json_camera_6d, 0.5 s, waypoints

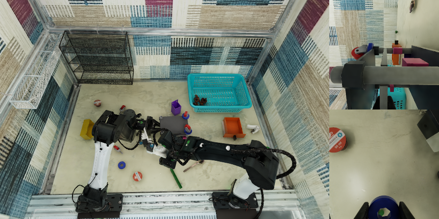R -10 235 928, -45 40 80, 27 -79 55, 37. L -7 98 1030, 99 13 -8, -1 56 83, 6. Camera 982, 1 -57 -82
{"right": {"position": [-0.010, 0.235, 0.928], "rotation": [-0.853, -0.459, -0.248, 0.265, -0.792, 0.550], "gripper": 0.037}, "left": {"position": [-0.007, 0.098, 1.030], "rotation": [-0.157, 0.816, -0.557, -0.009, 0.563, 0.827], "gripper": 0.006}}

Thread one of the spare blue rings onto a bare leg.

{"right": {"position": [0.002, 0.126, 0.914], "rotation": [-0.781, -0.471, -0.410, 0.198, -0.809, 0.554], "gripper": 0.030}, "left": {"position": [-0.008, 0.098, 1.030], "rotation": [-0.157, 0.815, -0.557, -0.009, 0.563, 0.826], "gripper": 0.000}}
